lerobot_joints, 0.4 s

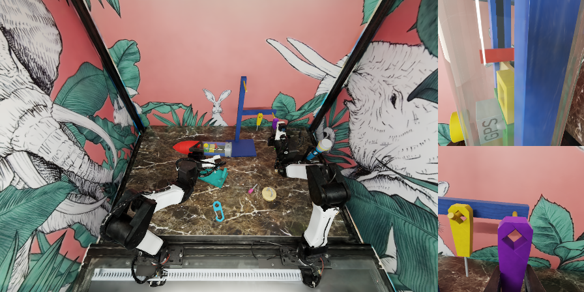R joints 9 112 57 60 3 -5, 549 -236 214, 99 8 8, 7 -99 8, 22. L joints -26 88 37 47 -16 83, 417 139 206, 97 -20 -9, -11 -8 -99, 71. Camera -106 52 886, 62 0 -78, 0 -100 0
{"right_j1.pos": 8.7, "right_j2.pos": 112.5, "right_j3.pos": 57.1, "right_j4.pos": 60.1, "right_j5.pos": 3.4, "right_j6.pos": -4.5, "right_grip.pos": 23, "left_j1.pos": -26.0, "left_j2.pos": 88.3, "left_j3.pos": 36.7, "left_j4.pos": 46.9, "left_j5.pos": -16.1, "left_j6.pos": 83.0, "left_grip.pos": 76}

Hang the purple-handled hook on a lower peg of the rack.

{"right_j1.pos": 8.6, "right_j2.pos": 113.7, "right_j3.pos": 58.6, "right_j4.pos": 60.3, "right_j5.pos": 3.4, "right_j6.pos": -3.1, "right_grip.pos": 0, "left_j1.pos": -26.0, "left_j2.pos": 88.3, "left_j3.pos": 36.7, "left_j4.pos": 46.9, "left_j5.pos": -16.1, "left_j6.pos": 83.0, "left_grip.pos": 32}
